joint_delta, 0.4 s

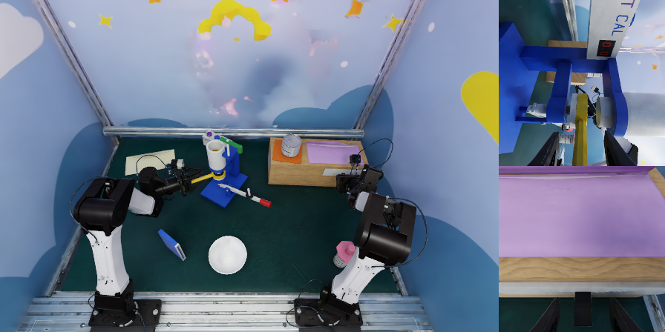R joints -22 104 53 14 -17 -13, 455 -448 99, 83 -3 -56, -4 -100 0, 48. L joints -6 121 49 68 58 -90, 436 118 132, 44 -90 -3, 5 -1 100, 44. Camera -131 -47 880, 63 -2 -77, -1 -100 2

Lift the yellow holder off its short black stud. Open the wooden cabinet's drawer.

L481491492508496503499
